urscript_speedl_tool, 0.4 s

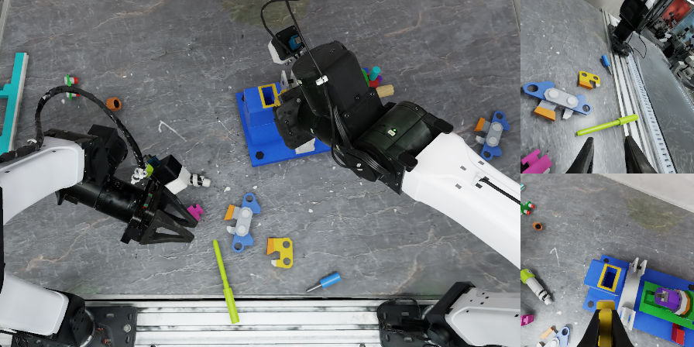R 48 606 322, -37 70 61, 86 1 51, 10. L -110 719 148, 88 36 -32, -10 -53 -84, 30. Camera 815, 1 95 32, 100 -1 0

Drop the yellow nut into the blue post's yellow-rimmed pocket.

speedl(in_tool([0.057, -0.014, 0.058, -0.26, 0.01, 0.25]), a=5) # right
rq_move(255) # right
speedl(in_tool([0.000, 0.000, 0.000, 0.00, 0.00, 0.00]), a=5) # left
rq_move(174) # left
